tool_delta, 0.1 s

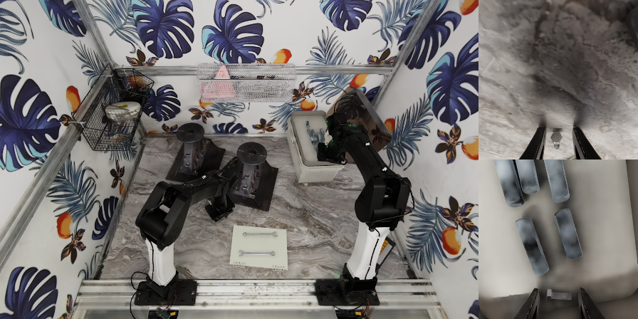R 360 735 593, 5 95 31, 99 0 -16, 39. L -66 879 399, 5 100 -7, 83 0 56, 25. Camera 893, 1 78 63, 100 -1 0

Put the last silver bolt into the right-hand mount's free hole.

R500500500500500500496 L499497502501499500497
